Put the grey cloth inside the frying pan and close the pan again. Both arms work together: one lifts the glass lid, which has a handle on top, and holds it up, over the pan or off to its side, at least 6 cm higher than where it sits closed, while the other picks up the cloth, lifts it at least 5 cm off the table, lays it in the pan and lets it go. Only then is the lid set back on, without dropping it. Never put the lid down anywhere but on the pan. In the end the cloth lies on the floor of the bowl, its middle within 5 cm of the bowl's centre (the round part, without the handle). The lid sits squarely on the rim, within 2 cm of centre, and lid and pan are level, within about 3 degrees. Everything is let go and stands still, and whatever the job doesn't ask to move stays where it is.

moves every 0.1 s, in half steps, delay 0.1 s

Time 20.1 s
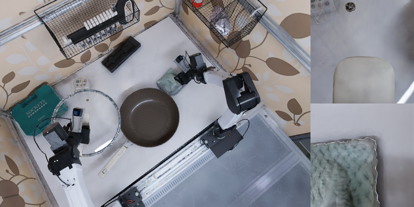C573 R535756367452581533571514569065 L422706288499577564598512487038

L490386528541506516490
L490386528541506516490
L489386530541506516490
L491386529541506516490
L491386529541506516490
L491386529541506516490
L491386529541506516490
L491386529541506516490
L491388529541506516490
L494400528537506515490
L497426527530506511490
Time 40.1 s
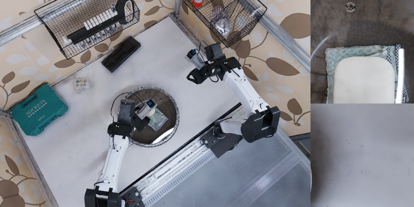C573 R544718349453585522570521568042 L489725301542582539567501426038

L502528481482502501490
L502528481483500499490
L502528481483500499490
L502528481482500501490
L502528481482500501490
L502528481482500501490
L502528481483500499490
L502528481482500501490
L502528481482500501490
L502528481483502499540
L503528479482502501540
L501528478482500501537
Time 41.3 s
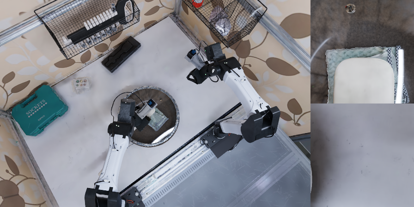C573 R544718349453585522570521568042 L490724303543580541567502426058

L494552460473500506506
L491568448464498506500
L489572442464498508500
L489574442462498507500
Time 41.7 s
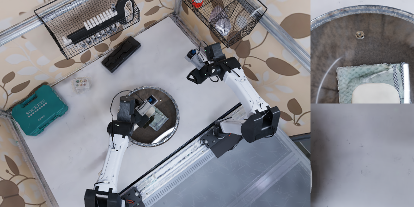C573 R544718349453585522570521568042 L491720306545576546566506425080

L489574442461498509500
L488574440461498509500
L487574441461498509500
L479558434461498509500
L473542429461498509500
L462516419461498509500
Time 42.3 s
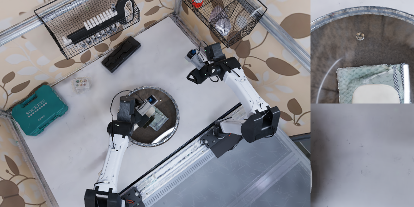C573 R544718349453585522570521568042 L491719306545576546566506425080

L455492410461498509500
L446480406461498509500
L444484400459498508500
L455510401455500508500
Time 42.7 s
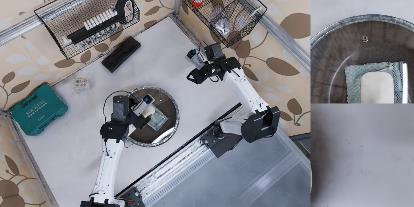C573 R544718349453585522570521568042 L487707304545574550566509426080

L463532402451500507500
L476556412449500506500
L482568422449500506500
L486572428452498505500
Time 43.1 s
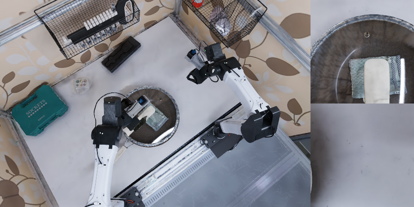C573 R544718349453585522570521568042 L483700300545575549566509425080

L488570433456498506500
L487570437456498505500
L488570438456498505500
L488570438458498505500
L488570440458498505500
L488570440458498505500
L488570440458498505500
L488570440458496505500
L488570440456496505500
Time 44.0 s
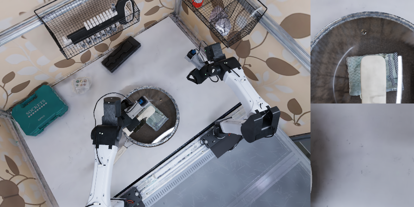C573 R544718349453585522570521568042 L483700299545576547565508425080

L488568440458496505500
L487566441458496505500
L488566444461496504500
L488564444461496504500
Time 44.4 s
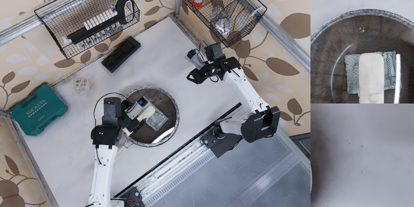C573 R544718349453585522570521568042 L483700299545576546565507425080

L487564446461496504500
L487564446461496504500
L487564446461496504500
L489564447461498504500
L489564447461498504500
L491562448463498505500
L491558452465498504500
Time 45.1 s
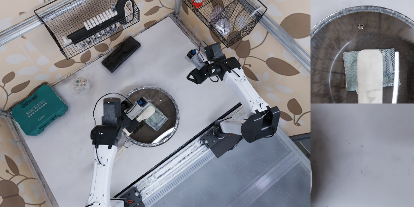C573 R544718349453585522570521568042 L482701298545577545566506425080

L493558453467498505500
L492558455467498505500
L492558455467498505500
L492558455467498505500
L492558455467498505500
L492558455467498505500
L493552457470498504500
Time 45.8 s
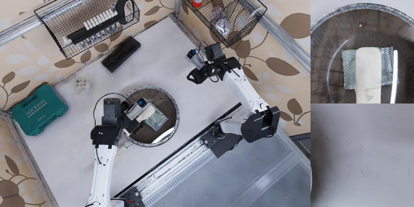C573 R544718349453585522570521568042 L482702297545578543566504425080

L492542464474498504500
L493528471480498504500
L495520478483498503500
L494518480486498502500
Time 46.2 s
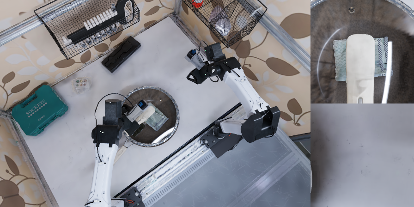C573 R544718349453585522570521568042 L482706294544581538566500425080

L496516480488498503500
L495514482488498501500
L495514482488498501500
L495514482488498501500
L495514482488498501500
L497514481488500501500
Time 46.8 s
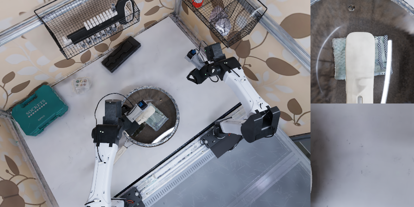C573 R544718349453585522570521568042 L482707294544582537566499425080

L497512483490500502500
L497510488492500503500
L498508490493500501500
L499508493
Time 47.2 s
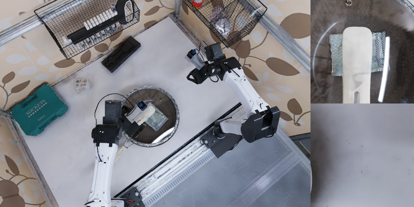C573 R544718349453585522570521568042 L481707293543583535566497425080

L498506495
L498504495
L498504495
L500502496
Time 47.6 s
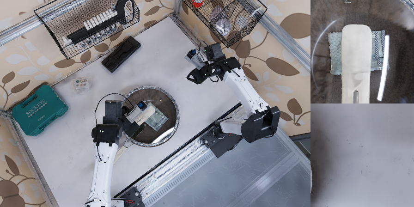C573 R544718349453585522570521568042 L481708292543584534566497425080

L500502496
L500502496
L500502496
L500502496
L500502496
L500502496
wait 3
